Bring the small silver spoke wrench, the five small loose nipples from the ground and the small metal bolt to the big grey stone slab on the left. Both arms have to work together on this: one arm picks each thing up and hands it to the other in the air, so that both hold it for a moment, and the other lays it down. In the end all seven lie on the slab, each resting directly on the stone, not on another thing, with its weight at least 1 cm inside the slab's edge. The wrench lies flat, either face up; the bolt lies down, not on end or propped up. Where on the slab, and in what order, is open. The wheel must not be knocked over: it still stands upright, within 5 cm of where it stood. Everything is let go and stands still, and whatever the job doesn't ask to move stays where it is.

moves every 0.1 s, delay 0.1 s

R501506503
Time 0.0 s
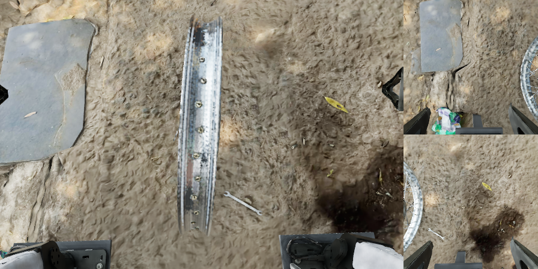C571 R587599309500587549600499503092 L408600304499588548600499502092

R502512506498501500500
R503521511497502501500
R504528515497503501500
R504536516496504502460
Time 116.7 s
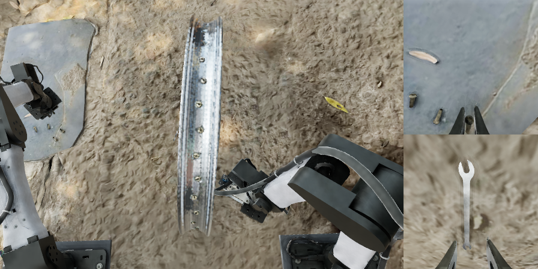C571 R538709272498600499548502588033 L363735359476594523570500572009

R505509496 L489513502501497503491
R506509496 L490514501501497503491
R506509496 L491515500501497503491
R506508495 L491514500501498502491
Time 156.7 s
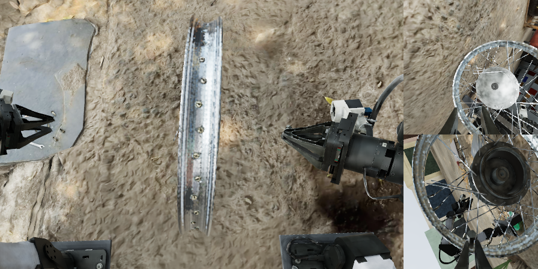C571 R529604290412532536517591462006 L422638307571560537544421543025

R460447478510481514495 L550439489519507489500
R466454481509483512495 L544445489516507489500
R471463481507485510495 L538451490513506489500
R475467483507486509495 L534457490510505490500
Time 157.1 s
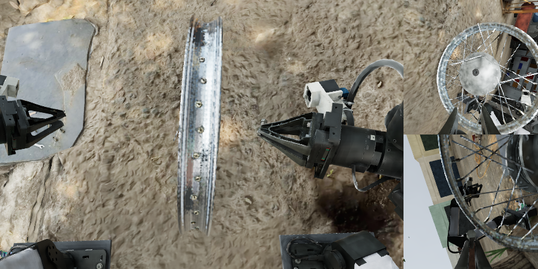C571 R518592287405518524512596476006 L435622303577549541543413524025

R483473485505489507495 L525469493506504491500
R484473485506489507495 L523468492506504492500
R482471484508488508495 L525466491507505492500
R479469482510487509495 L529459489510507493500
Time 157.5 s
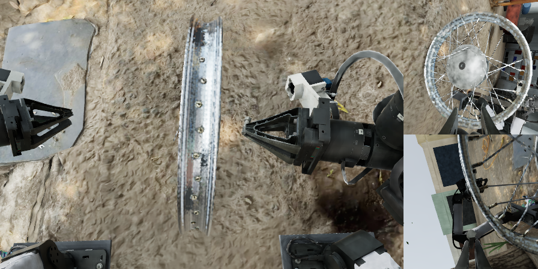C571 R512587285402510516508599485006 L442614300580544540541410516025

R485476484507489506495 L522465492508505493500
R486477485507490506495 L521464491508505494500
R484475485509489507495 L523460490509506494500
R480472482511487508495 L528453486511508494500
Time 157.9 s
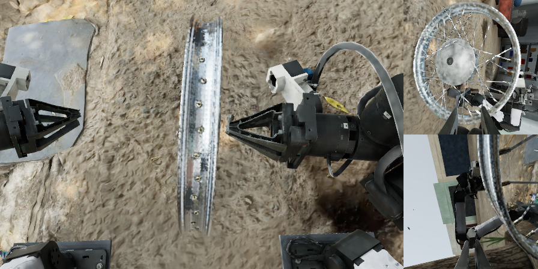C571 R506583284400504507503600493006 L449607297584539539539408507025

R486479484508489506495 L521459490509506494500
R486480484508490506495 L520460488508506494500
R484479484510489507495 L522459485507507494500
R480479483512488507495 L526453481509508494500
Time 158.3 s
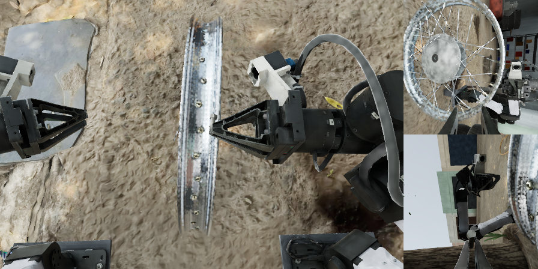C571 R500580282400497498497600502006 L456598293587534536537407497025

R486483486509490505495 L520459485508506495500
R486483485510491506495 L519461483506506495500
R483481484513490508495 L521461482506506495500
R479482483515489508495 L524457480508507495500
